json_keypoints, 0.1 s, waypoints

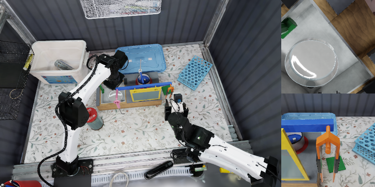R 232 -216 194, 95 -1 -31, 0 -100 1, 50. L 392 62 116, 13 5 -99, 76 -64 7, 13. Camera -91 -49 923, 46 -3 -89, -10 -99 -2
{"right": {"points": [118.2, -215.4, 230.5, 232.6, -181.4, 193.5, 232.3, -251.0, 194.1]}, "left": {"points": [375.7, 55.4, 235.0, 404.1, 51.1, 117.3, 379.0, 72.2, 115.0]}}

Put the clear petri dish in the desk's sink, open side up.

{"right": {"points": [118.1, -214.8, 230.7, 232.4, -180.7, 193.3, 231.9, -250.8, 193.7]}, "left": {"points": [348.0, 85.8, 257.8, 382.1, 78.6, 141.9, 357.8, 99.1, 137.9]}}
